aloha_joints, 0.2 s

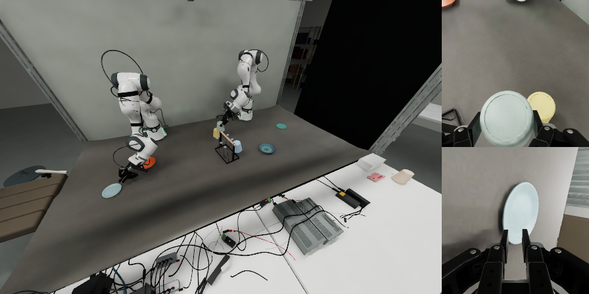R joints 2 29 -15 -129 -94 140 62, 522 -773 48, 20 -77 -61, 15 -59 79, 20. L joints -38 1 -11 -142 -64 142 117, 271 73 177, -24 -56 -79, -92 39 0, 67. Camera 1357 -377 828, -73 30 -62, 39 92 0
[-0.666, 0.017, -0.186, -2.470, -1.116, 2.482, 2.037, 0.76, 0.031, 0.504, -0.259, -2.251, -1.647, 2.439, 1.086, 0.22]

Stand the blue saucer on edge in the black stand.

[-0.666, 0.017, -0.186, -2.470, -1.116, 2.482, 2.037, 0.31, 0.021, 0.566, -0.258, -2.205, -1.657, 2.456, 1.103, 0.23]
